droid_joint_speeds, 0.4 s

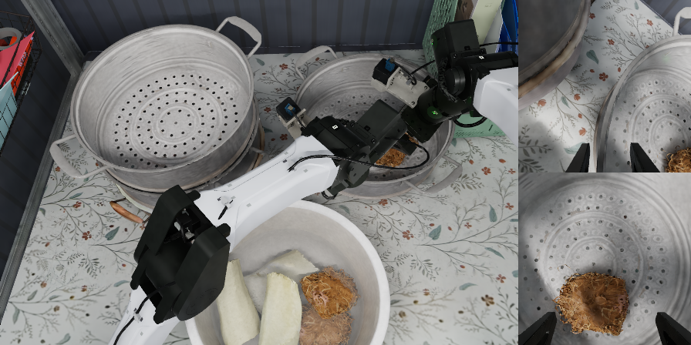R joints 10 127 106 -47 -18 -40, 501 -165 78, 28 37 -89, 79 -61 0, 92. L joints -46 136 119 -57 -40 -84, 436 1 91, 61 29 -74, 62 -75 22, 38. Camera 3 1 793, 48 11 -87, 6 -99 -10

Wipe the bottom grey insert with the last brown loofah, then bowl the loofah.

[0.01, 0.15, -0.04, 0.12, -0.07, -0.12, 0.00, 0.02, 0.02, -0.05, 0.09, 0.00, 0.02, 0.60]
